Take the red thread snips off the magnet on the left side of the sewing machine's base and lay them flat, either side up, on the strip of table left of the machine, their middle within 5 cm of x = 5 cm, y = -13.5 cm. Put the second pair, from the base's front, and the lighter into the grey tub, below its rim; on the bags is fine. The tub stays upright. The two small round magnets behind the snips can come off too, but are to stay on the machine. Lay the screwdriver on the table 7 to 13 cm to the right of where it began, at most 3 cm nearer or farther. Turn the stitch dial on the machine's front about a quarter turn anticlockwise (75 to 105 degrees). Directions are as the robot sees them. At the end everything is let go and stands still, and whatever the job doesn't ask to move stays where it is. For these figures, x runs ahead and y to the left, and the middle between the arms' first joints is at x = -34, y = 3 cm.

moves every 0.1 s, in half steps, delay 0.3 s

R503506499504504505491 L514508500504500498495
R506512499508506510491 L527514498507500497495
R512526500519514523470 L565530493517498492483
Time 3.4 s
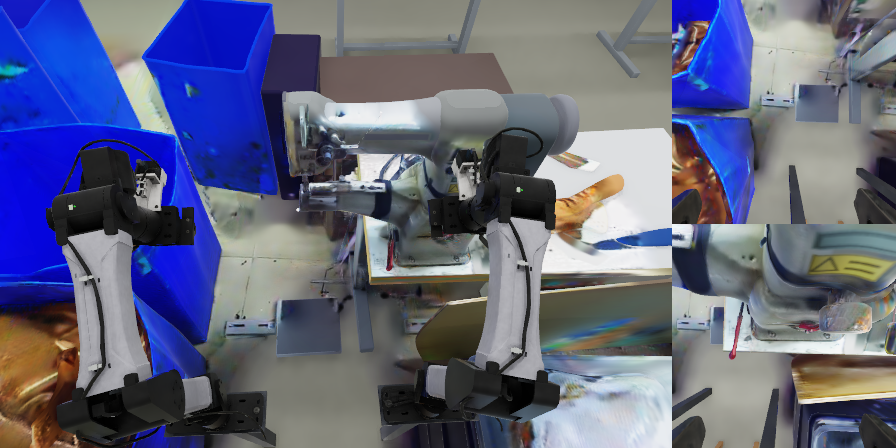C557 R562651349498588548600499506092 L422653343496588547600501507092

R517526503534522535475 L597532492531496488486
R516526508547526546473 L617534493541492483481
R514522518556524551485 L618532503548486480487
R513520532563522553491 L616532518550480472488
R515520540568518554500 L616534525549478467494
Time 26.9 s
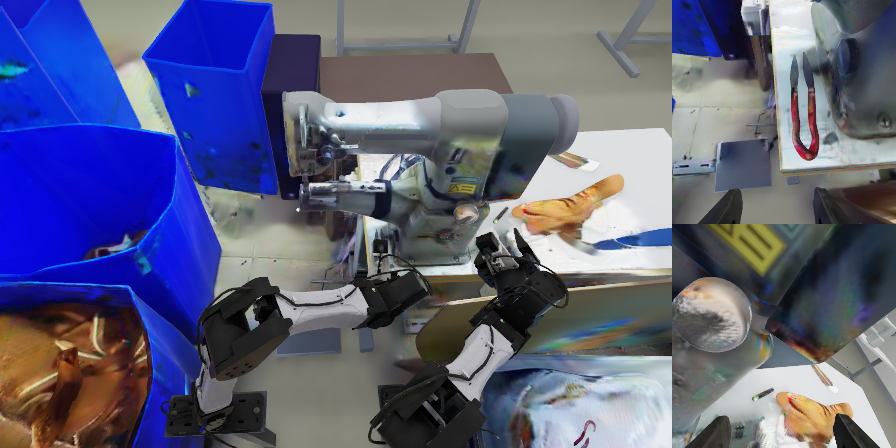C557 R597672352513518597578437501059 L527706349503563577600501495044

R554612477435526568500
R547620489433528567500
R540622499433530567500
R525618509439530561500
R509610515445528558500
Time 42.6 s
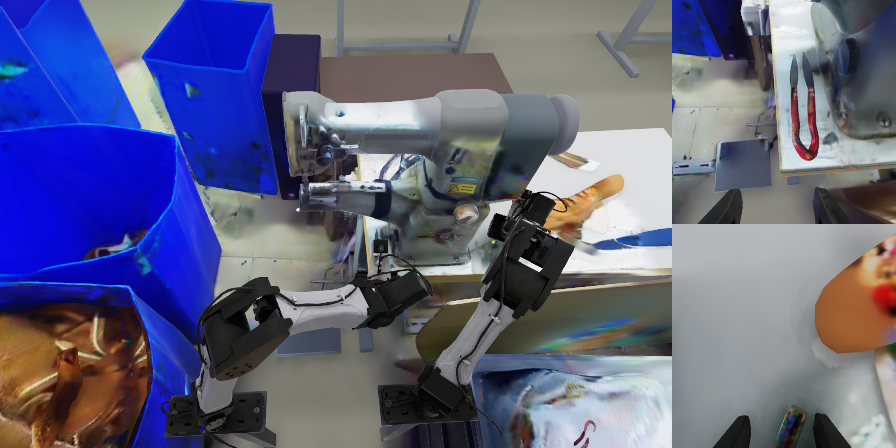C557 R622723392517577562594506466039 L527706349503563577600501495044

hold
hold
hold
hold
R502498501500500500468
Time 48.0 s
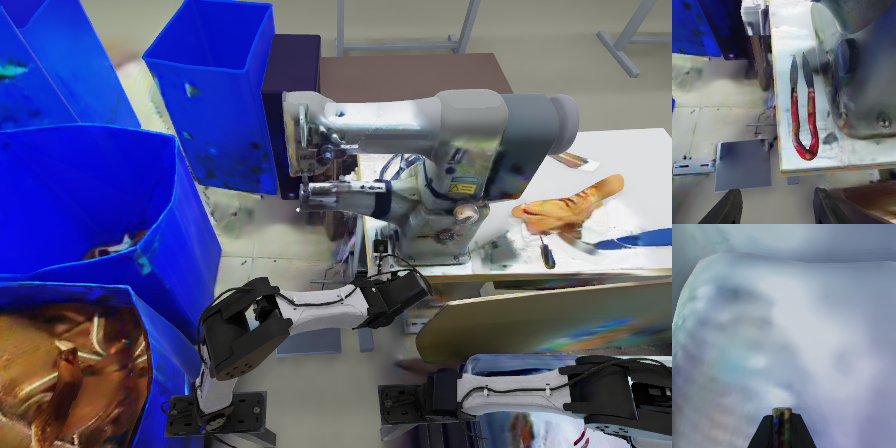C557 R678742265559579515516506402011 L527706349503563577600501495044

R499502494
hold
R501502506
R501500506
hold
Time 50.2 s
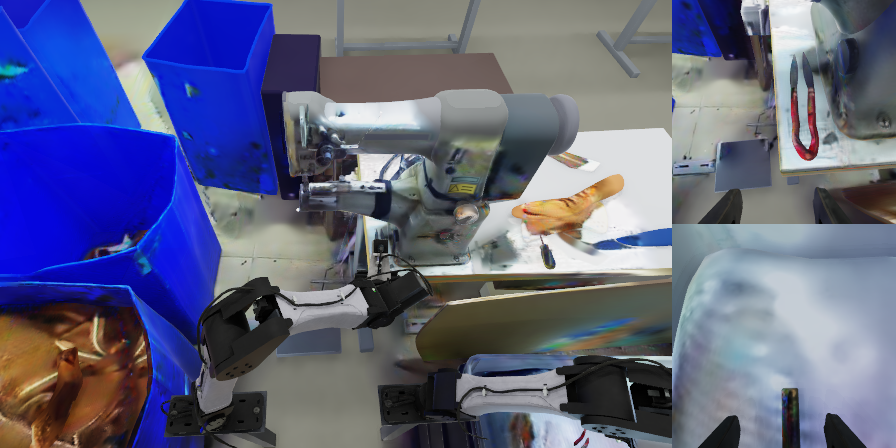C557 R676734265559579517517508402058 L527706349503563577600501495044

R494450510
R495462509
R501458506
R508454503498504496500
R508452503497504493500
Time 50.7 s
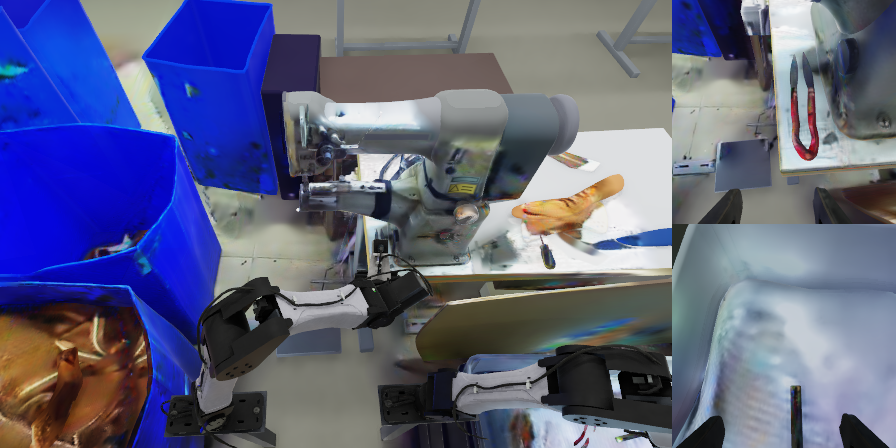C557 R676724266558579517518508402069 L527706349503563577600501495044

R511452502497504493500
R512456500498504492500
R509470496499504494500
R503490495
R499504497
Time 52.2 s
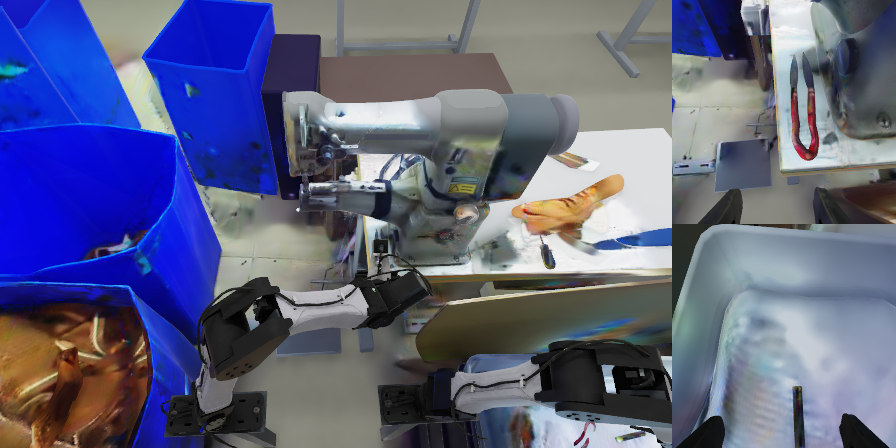C557 R677718266561578515516507402069 L527706349503563577600501495044

hold
hold
hold
hold
hold
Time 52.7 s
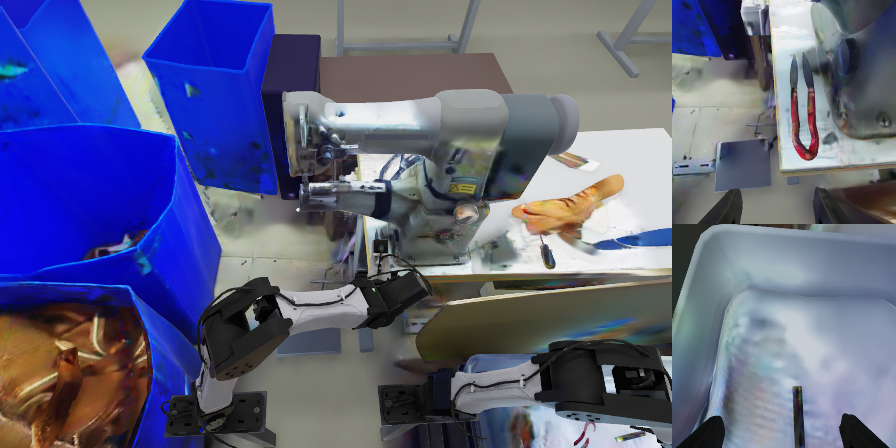C557 R677718266561578515516507402069 L527706349503563577600501495044

done
